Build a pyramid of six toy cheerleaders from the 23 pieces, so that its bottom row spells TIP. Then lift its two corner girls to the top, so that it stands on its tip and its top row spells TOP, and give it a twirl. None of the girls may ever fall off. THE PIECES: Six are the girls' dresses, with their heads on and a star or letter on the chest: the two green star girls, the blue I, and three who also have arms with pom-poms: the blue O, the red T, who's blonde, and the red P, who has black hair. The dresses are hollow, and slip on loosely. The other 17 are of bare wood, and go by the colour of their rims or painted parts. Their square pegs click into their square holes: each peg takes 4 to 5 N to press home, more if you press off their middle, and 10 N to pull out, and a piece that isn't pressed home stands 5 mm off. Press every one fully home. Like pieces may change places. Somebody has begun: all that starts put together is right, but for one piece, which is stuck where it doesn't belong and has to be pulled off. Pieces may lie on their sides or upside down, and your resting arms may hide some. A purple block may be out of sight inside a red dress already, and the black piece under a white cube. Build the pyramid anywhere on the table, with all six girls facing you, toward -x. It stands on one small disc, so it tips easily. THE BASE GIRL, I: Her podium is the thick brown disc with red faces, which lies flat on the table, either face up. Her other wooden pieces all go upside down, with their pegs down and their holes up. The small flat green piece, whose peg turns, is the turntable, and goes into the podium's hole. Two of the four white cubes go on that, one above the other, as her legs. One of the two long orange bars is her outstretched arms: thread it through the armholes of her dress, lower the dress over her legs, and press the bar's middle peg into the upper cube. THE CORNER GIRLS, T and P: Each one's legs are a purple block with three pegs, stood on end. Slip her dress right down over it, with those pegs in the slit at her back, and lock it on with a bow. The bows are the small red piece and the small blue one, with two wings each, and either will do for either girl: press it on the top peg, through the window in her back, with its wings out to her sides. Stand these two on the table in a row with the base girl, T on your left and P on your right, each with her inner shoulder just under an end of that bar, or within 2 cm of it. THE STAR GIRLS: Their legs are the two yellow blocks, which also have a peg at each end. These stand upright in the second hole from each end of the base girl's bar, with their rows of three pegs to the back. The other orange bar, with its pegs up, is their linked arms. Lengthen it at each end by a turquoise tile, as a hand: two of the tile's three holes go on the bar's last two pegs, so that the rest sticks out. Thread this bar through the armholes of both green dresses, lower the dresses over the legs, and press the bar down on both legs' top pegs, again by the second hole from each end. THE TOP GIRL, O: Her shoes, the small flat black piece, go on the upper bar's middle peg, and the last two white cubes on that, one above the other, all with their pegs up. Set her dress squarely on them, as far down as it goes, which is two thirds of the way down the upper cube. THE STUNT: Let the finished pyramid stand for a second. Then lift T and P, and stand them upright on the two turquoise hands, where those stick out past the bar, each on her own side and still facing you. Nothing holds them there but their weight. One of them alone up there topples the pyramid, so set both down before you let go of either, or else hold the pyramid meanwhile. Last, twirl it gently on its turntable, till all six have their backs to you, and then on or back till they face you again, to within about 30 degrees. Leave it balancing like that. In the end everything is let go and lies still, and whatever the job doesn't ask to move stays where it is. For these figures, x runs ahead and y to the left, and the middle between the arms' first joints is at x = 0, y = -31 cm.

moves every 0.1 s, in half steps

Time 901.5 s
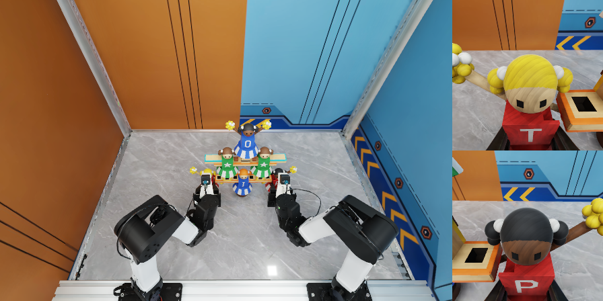C550 R552697378501525597600500499040 L483698379500524597600499501040

R502502497
hold
hold
hold
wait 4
R501502498497500498515 L496500500499500502515
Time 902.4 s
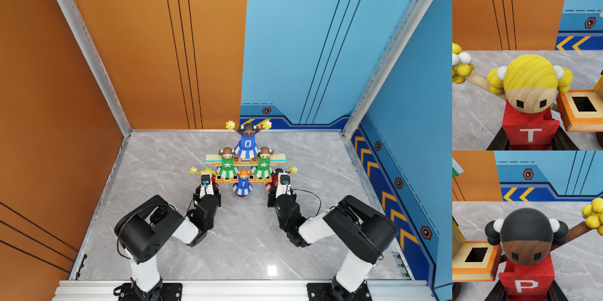C550 R552697378501525597600500499040 L483698379500524597600499501040

R501504498497500498515 L489500498499498502515
R501504498497500498513 L489500498499498502513
R504504498 L493502496
R506502487497502498500 L490500486498496503500
R508500477 L487498475498494503500
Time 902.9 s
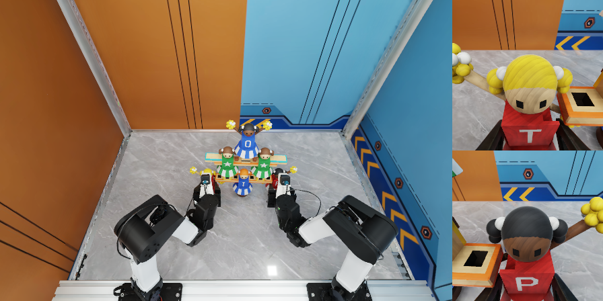C550 R552697378501525597600500499054 L483698379500524597600498500054

R508498469 L485498467498494503500
R508496472 L480496464498492503500
R508498477496504495500 L474502467497492505500
R507502478494502494500 L474502469497492505500
R506502480494502494500 L476504471497494505500
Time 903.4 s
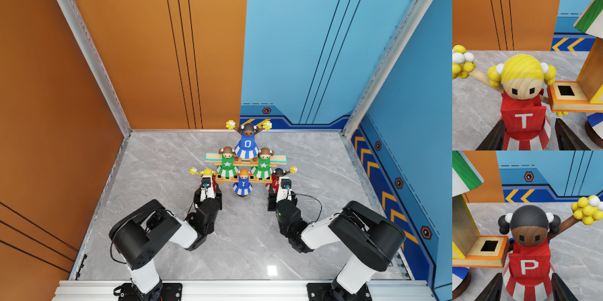C550 R551695373500523597600501499054 L485696375502523597600497499054

R507504478494500494500 L478502472497494505500
R506504480494500494500 L479502473497494505500
R507508485494500494500 L478504479497494505500
R508510491493500496500 L475508484496494507500
R509512494492502495500 L473512487496492507500
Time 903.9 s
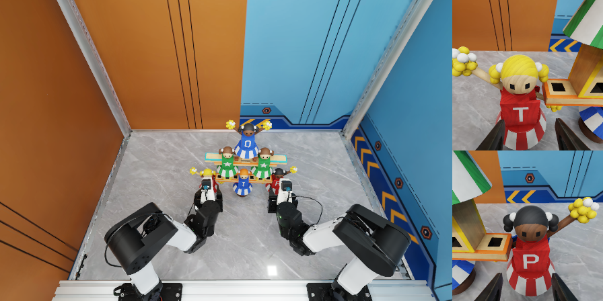C550 R551694371500522597600502500054 L486695373503522597600496498054

R509512494493502493500 L475510487497492508500
R508510495494502494500 L475510487497492508500
R508510495494500494500 L474510488497492508500
R507510497494500494500 L474510488496494507500
R505510496494500494500 L474510488496494507500
R505510496494500494500 L475510487496494507500
R507510497494500494500 L477510488496494507500
R507510497494500494500 L477510488496494507500
R505510496494500494500 L477510488496494507500
R505510496494500494500 L477508488498494506500
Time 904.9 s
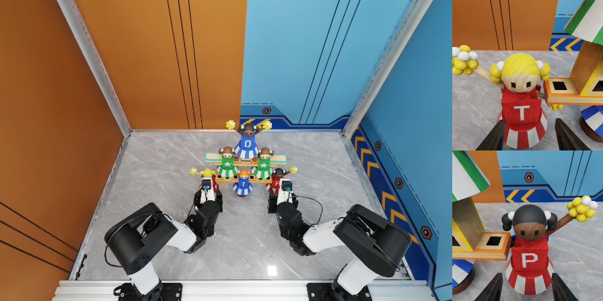C550 R551694371500523597600502499054 L485695373502523597600496498054

R505510496494500494500 L477508488498494506500
R507510497494500494500 L476508489498494506500
R507510497494500494500 L476506489498494506500
R505508496494500494500 L476506489497494505500
R505508496494500494500 L479506489497494505500
R505508496494500494500 L479506489498494506500
R505506496496500495500 L479508489498494506500
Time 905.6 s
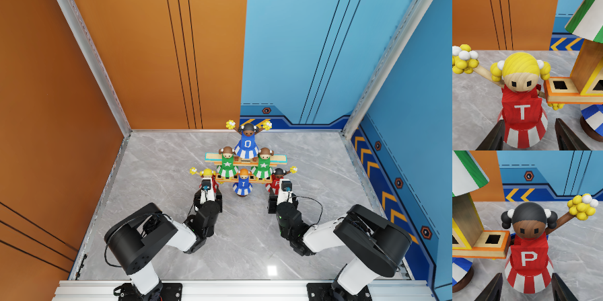C550 R551695371501524597600501499054 L485695373502523597600496498054

R504506498 L476506489498494506500
R504504498 L476506489498494506500
R504504498 L478506490497494505500
R504504498 L479506489497494505500
R504504498 L479506489498494506500
R504504498 L478506490498494506500
R504504498 L478506490498494506500
R504504498 L478506490498494506500
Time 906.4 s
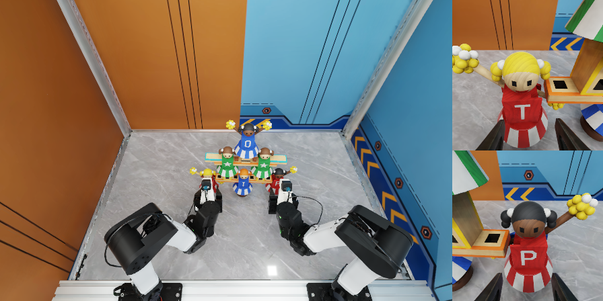C550 R551695370501525597600500499054 L485695373502523597600497498054

R503504499 L479506489498494506500
R503504499 L478506490498494506500
L478506490498494506500
L478506490498494506500
L479506489498494506500
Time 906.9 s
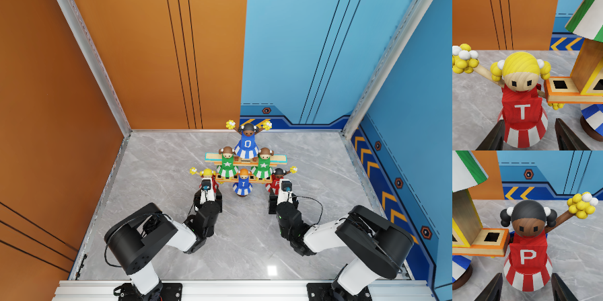C550 R551695370501525597600500499054 L485695373502523597600497498054

L478506490498494506500
L479504492500494504500
L483500494500494504500
L484500492500494504500
L483500494500496504500
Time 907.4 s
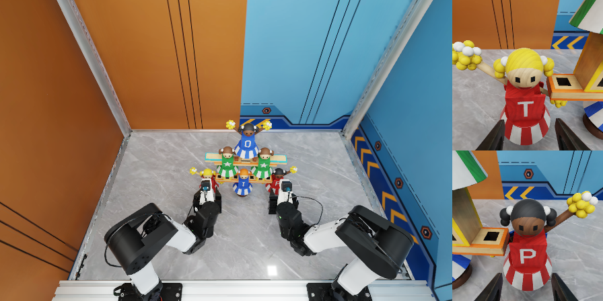C550 R552695370501525597600500499054 L484696372502524597600497499054

L483500494
L485500493
R498498506502498501500 L487506499498492503500
R497498512 L484512506496486502500
R495500516 L488512516498488503500
R493502522502498504500 L493512522498492503500
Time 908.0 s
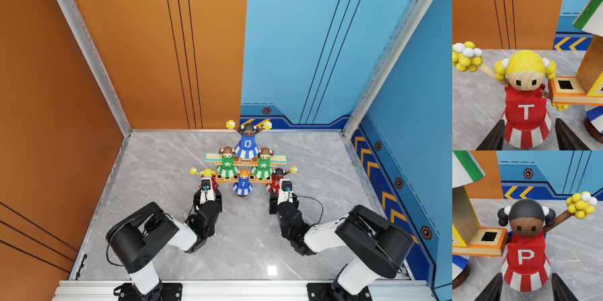C550 R552696371501526597600498499054 L485696373499524597600497501054

R490504527 L492514523497496505500
R488500530504498505500 L488512523498496503500
R486492526506496506500 L490508520
R486490526506496506500 L493508515
R487492527506496506500 L495504511
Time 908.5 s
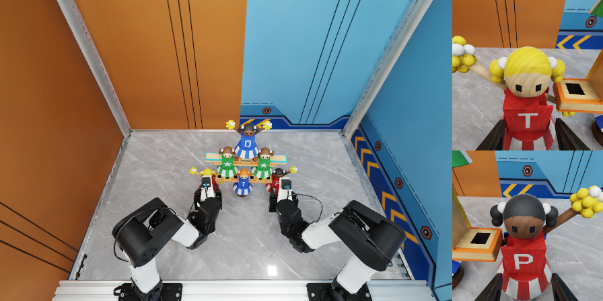C550 R553698373502526597600498499054 L484698376498525597600497503054

R487494527504498505500 L494504513500498504500
R488494526504498505500 L494504510
R489494524504498505500 L493504507
R490496520 L492504505
R489496517 L492504505
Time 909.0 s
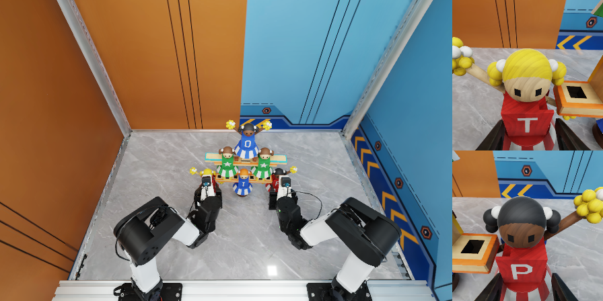C550 R553698376502526596600498498054 L484698377498524597600497503054

R489492514504498505500 L492504505
R489490514504498505500 L492504505
R489492514504498505500 L492504505
R490492512504498505500 L492504505
R490492512504498505500 L493504503
R490492512504498505500 L496502502
R490492512504498505500 L496502502
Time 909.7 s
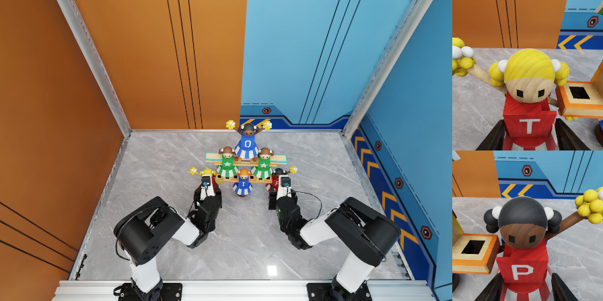C550 R553698376502526597600498499054 L483698377497525597600498503054

R490492512504498505500 L496502502
R491494511 L496502502
R494496506 L496502502
R496498502 L496502502
hold
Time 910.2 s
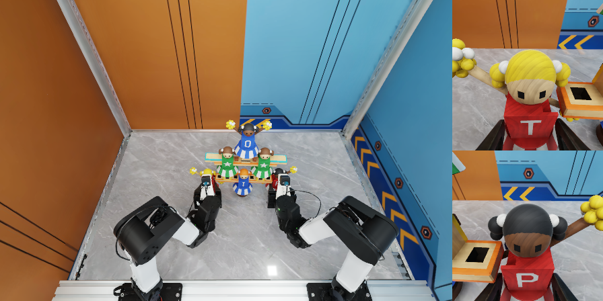C550 R552697377501525597600500499054 L483698378497524597600499503054

hold
hold
hold
hold
R500500500500500500460 L500500500500500500460
R500500500500500500460 L498500499500500500460
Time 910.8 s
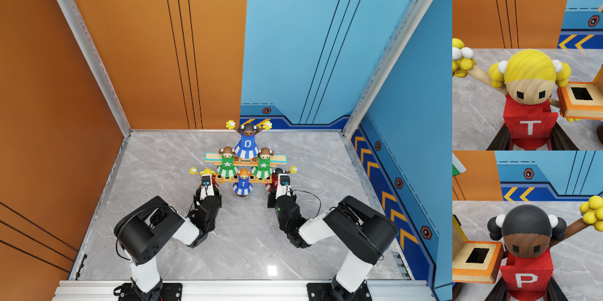C550 R551697377501525597600500499040 L483698378497525597600499503040

R500500500500500500461 L498500499500500500461
R500500500500500500461 L498500499500500500461
R500500500500500500461 L498500499500500500461
hold
R501498498500502500490 L502496501500504500490
R505496496500506500490 L508494503500510500490
R505496496 L508494503500510500490
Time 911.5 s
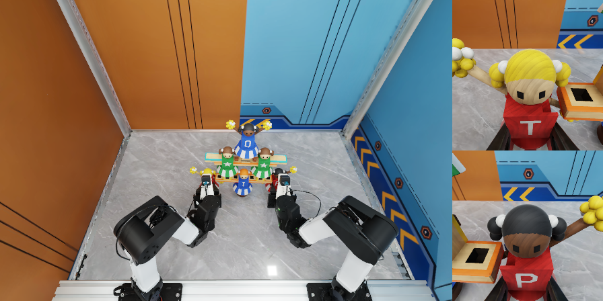C550 R552697377501525597600500499040 L483698378498525597600499502040

R503496492503508499490 L511494502501510498490
R502494489503510499490 L513492501501512498490
R499496490503508499490 L512492503502514497490
R498500492 L512494503502514497490
R502500494 L509496501502512497490
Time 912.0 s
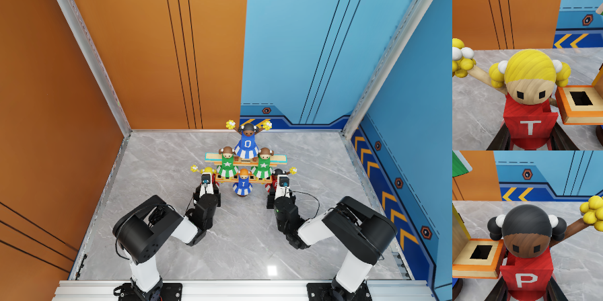C550 R551697376503524597600499497040 L484698380502525597600500498040

R500500496 L507500497501508498490
R500500496 L505500496
R502500497 L503500495
R502500497 L503500495
R500500496 L503500495
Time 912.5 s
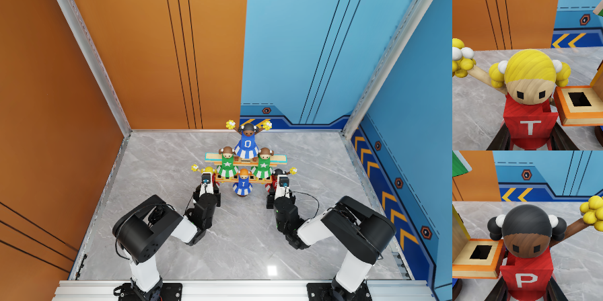C550 R551697376503523597600499497040 L484698380504525597600500496040

R500500496 L503500495
R502500497 L503500495
R500500496 L502500497
R500500496
R500500496
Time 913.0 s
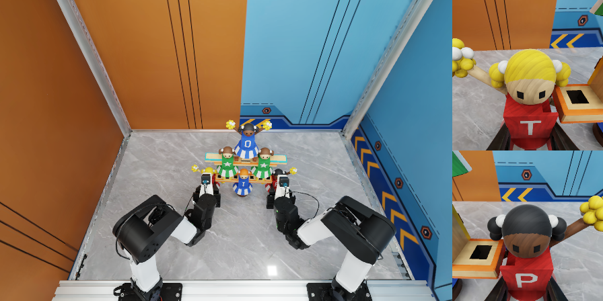C550 R551697376504523597600499497040 L484698379505524597600499495040

R500500496
R500500496
hold
hold
hold
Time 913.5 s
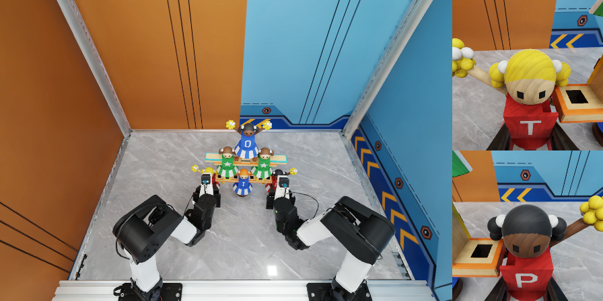C550 R551697376505523597600499495040 L484698379505524597600499495040

hold
hold
R503502499498500499515 L498500499500500500515
R504502498498500499515 L496502500499500502515
R504504498498500499513 L494502498499500502513
R504504498 L491502499
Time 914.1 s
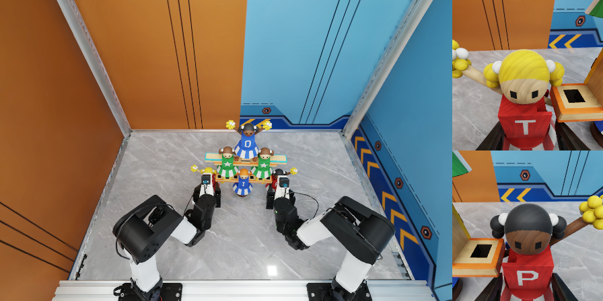C550 R551697376505523597600500495053 L485698379507524597600498493053

R505502489497502498500 L489500491499496502500
R507502478 L489496484
R506500473 L488492478
R509498470 L487486480502494501500
R512498474 L490482482503494499500
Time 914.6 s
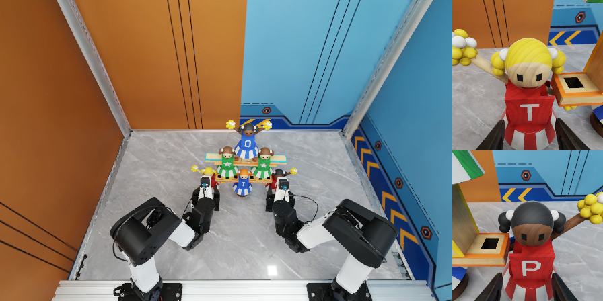C550 R550696373505523597600500495053 L484699376507525596600499493053

R512500477 L489484484500494500500
R510500478 L490486482
R508500477498500496500 L492488483500494500500
R508502479 L491494485
R510504485 L488500490499494502500
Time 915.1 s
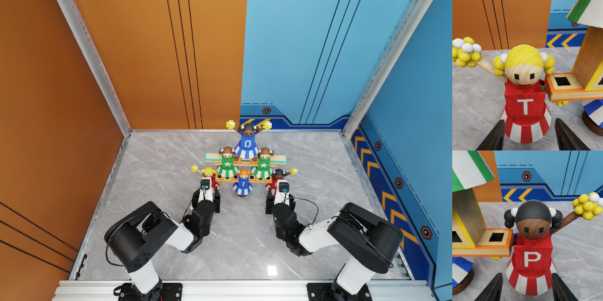C550 R550696370505523597600500495053 L485697373508524597600499492053

R511504490 L487498494499494502500
R510502492 L488494497500494500500
R510502492 L489492498500494500500
R510502492 L489492498500494500500
R510502492 L489494498500494500500
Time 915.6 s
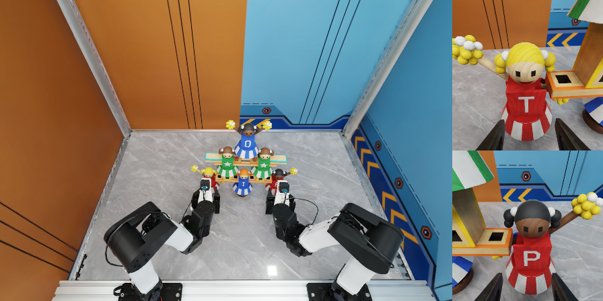C550 R550695370505523597600500495053 L484697373508524597600499492053

R510504492 L489496498500494500500
R509504494 L489496498500494500500
R508506495 L489496498500494500500
R508506495 L488496500500494500500
R508506495 L489494498500494500500
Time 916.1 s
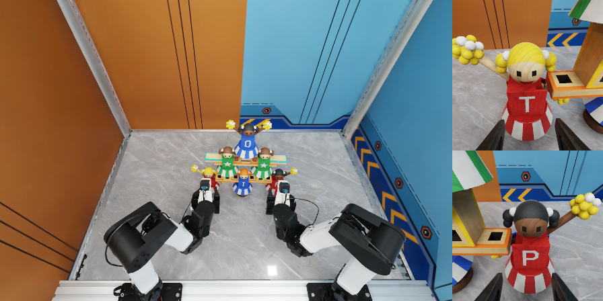C550 R550695370505523597600500495053 L484697373507524597600499493053

R508506495 L491496499
R508506495 L491496499
R505504496 L493496500
L493496500
L494496498
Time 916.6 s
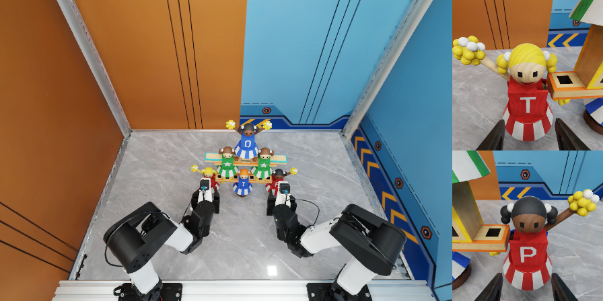C550 R551696369505524597600499495053 L484697373507524597600499493054

L494496498
L493498500
L494498498
L494498498
L494498498
L494498498
L494498498
L494498498
L496498500
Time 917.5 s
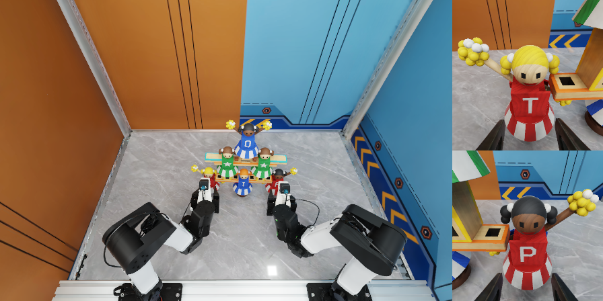C550 R551696369505524597600499495053 L483696373506524597600499494054

hold
hold
hold
hold
hold
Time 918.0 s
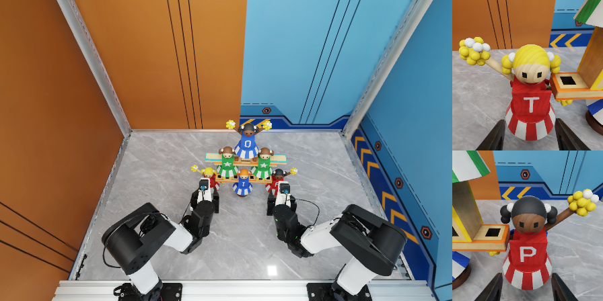C550 R551696369505524597600499495053 L483696373505524597600499495054

hold
hold
hold
hold
hold
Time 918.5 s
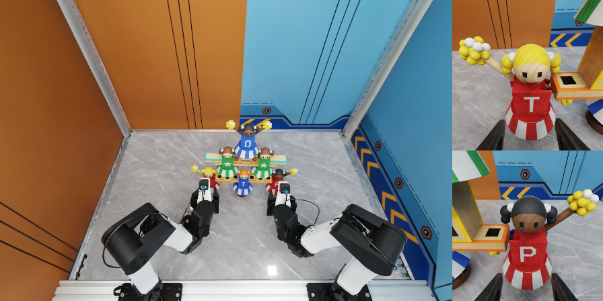C550 R551696369505524597600498495053 L483697373505525597600499495054

hold
hold
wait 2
R501500506 L505502508
R500500512499500502500 L508502517501502498500
R496500517 L508504524
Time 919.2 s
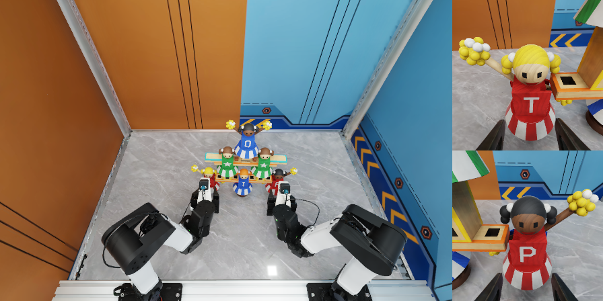C550 R551696369505524597600498495053 L483696373505524597600499495054

R493498522500498504500 L512506529
R490498527 L510508533
R486500529 L511506531
R487504525 L510504525
R487508525 L509502520
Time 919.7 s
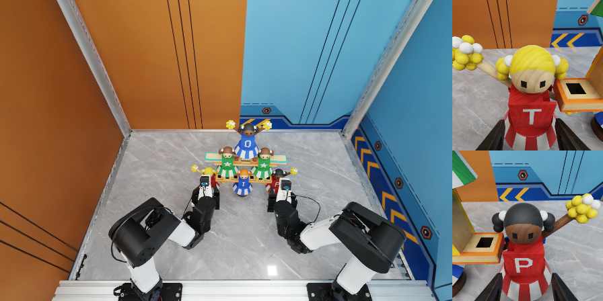C550 R552696372506524597600500494053 L483698377505525597600498495054

R487506525 L508502517
R488504526 L508502517500504500500
R487502525 L509502515
R488502523502498501500 L509504513
R488500519 L506508509
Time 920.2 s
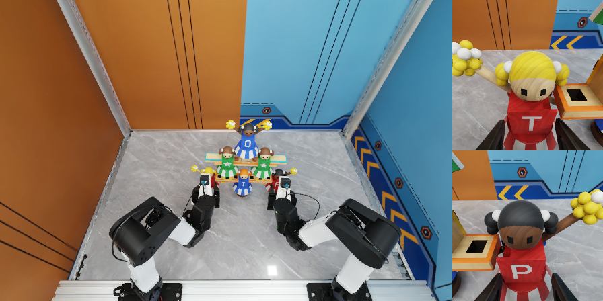C550 R553697374507525596600500493053 L484697378505524597600497495054

R488498516 L506508509
R490498512 L506508509
R490498512 L506508509
R490498512 L506508509
R490498512 L506510509
R491498511 L505508508
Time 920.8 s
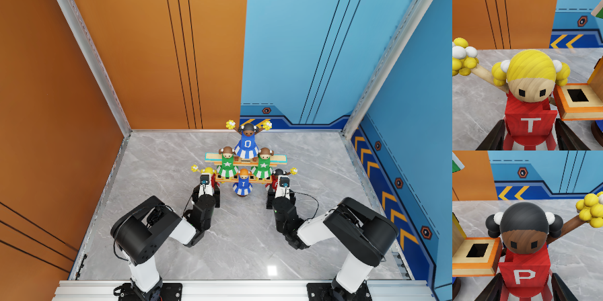C550 R552697376506525597600500493053 L484698379506525597600498495054

R493498507 L504504505
R495498504 L502500504
L502498504
L502498504
hold
L503498502
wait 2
